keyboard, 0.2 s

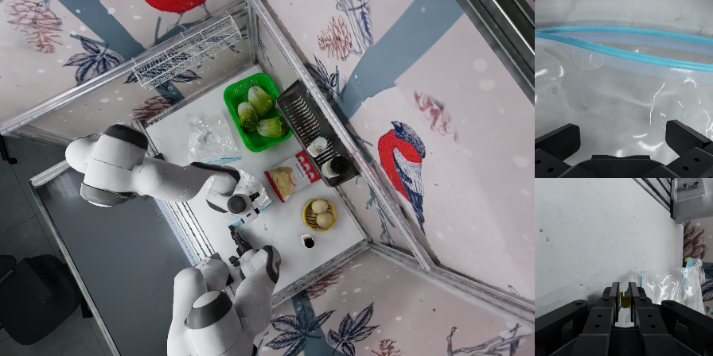R -182 1141 -157, -56 45 70, -22 -89 40, 10. L -117 1159 -27, 0 100 0, -83 0 -56, 85. Camera 1177, 0 100 9, 100 0 0

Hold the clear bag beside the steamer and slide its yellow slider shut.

R> x10
